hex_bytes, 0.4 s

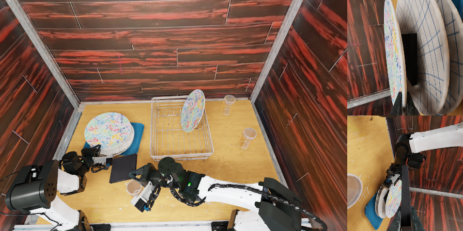R -167 670 266, -94 27 21, -26 -96 7, 12. L -399 817 474, 19 32 93, -12 95 -30, 6. Camera 898, -2 77 64, 100 2 0

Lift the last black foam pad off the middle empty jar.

77D8408348037E581BFFF82C9167D77177FF789FFF
